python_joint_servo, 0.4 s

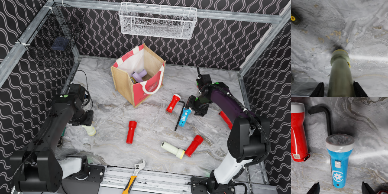R joints 12 105 80 -58 -10 32, 350 -199 90, 7 20 -98, -32 -92 -21, 57. L joints 5 71 53 -67 0 1, 208 325 119, 9 2 -100, 9 -100 -1, 40. Camera -85 20 884, 53 4 -85, 11 -99 2
right.servo_j([0.214, 1.837, 1.400, -1.015, -0.174, 0.559])
right.gripper.move(0.057)
left.servo_j([0.095, 1.234, 0.928, -1.165, 0.001, 0.011])
left.gripper.move(0.040)

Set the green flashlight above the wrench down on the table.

right.servo_j([0.230, 1.864, 1.325, -0.914, -0.178, 0.580])
left.servo_j([0.095, 1.224, 0.898, -1.149, -0.001, 0.009])
left.gripper.move(0.012)
